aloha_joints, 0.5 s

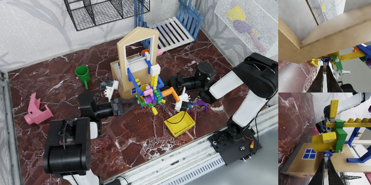R joints 16 96 20 76 -61 -92, 266 -73 156, 23 97 0, -3 0 100, 9. L joints -18 99 30 59 79 -57, 245 49 151, -13 -99 -4, -40 2 92, 8. Camera -105 181 857, 47 -21 -86, -40 -92 0
[-0.310, 1.736, 0.527, 1.036, 1.373, -0.996, 0.09, 0.287, 1.678, 0.344, 1.324, -1.062, -1.603, 0.09]

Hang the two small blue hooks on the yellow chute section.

[-0.310, 1.653, 0.560, 0.669, 1.313, -0.163, 0.00, 0.287, 1.678, 0.344, 1.324, -1.062, -1.603, 0.00]
